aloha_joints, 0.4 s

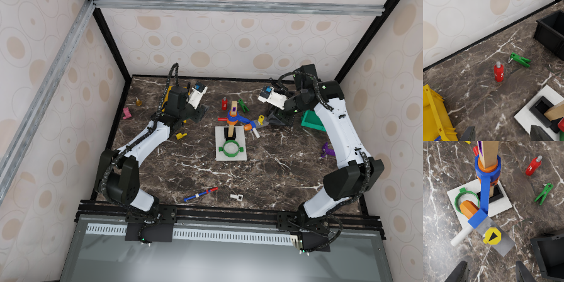R joints 16 95 102 -75 -25 -50, 336 -143 270, 22 49 -84, 93 -36 4, 43. L joints -21 86 60 -7 12 11, 411 120 215, 70 -48 -53, -58 -81 -4, 50. Camera -156 48 978, 46 3 -89, 5 -100 0
[-0.365, 1.498, 1.054, -0.126, 0.214, 0.185, 0.54, 0.275, 1.662, 1.783, -1.305, -0.428, -0.875, 0.46]

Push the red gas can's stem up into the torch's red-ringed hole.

[-0.322, 1.740, 1.183, -0.012, 0.271, 0.235, 0.54, 0.275, 1.662, 1.783, -1.305, -0.428, -0.875, 0.46]
